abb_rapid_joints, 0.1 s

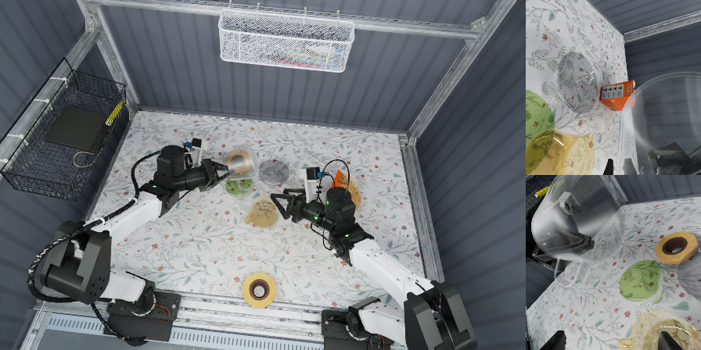R joints 28 71 33 22 -28 27, 292 -56 209, 52 82 -24, 61 -55 -57, 62. L joints -15 81 45 13 40 -57, 358 102 205, 52 -80 -31, -9 -41 91, 7. Camera -124 -23 956, 54 3 -84, 10 -100 3
T_ROB_R: MoveAbsJ [28.2,70.7,32.5,22.2,-28.4,26.9], vmax, fine, tool0;
T_ROB_R: g_MoveTo 62.0;
T_ROB_L: MoveAbsJ [-14.5,81.1,44.5,13.3,39.9,-56.8], vmax, fine, tool0;
T_ROB_L: g_MoveTo 6.8;

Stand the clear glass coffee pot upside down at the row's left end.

T_ROB_R: MoveAbsJ [28.7,79.1,31.7,46.8,-41.0,50.2], vmax, fine, tool0;
T_ROB_R: g_MoveTo 62.5;
T_ROB_L: MoveAbsJ [-12.9,82.4,38.7,41.2,49.2,-65.5], vmax, fine, tool0;
T_ROB_L: g_MoveTo 0.0;
